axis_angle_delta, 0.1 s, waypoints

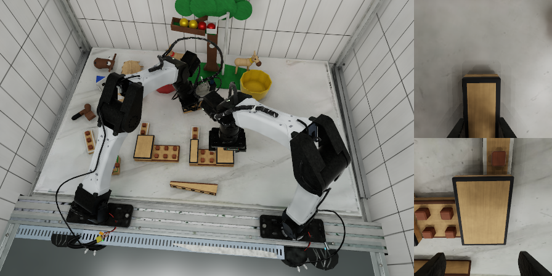R 229 -82 83, 1 1 -100, 5 -100 -1, 70. L 449 51 18, 10 -24 -97, -93 -38 0, 31. Camera -147 -41 847, 48 3 -88, 7 -100 1

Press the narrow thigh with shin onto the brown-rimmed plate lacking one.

right position: 0.1 0.0 -0.1; rotation: -0.16 0.78 -0.60 0.8; gripper: 6.9
left position: -0.1 0.3 2.3; rotation: 0.16 0.98 -0.06 0.5; gripper: 0.0
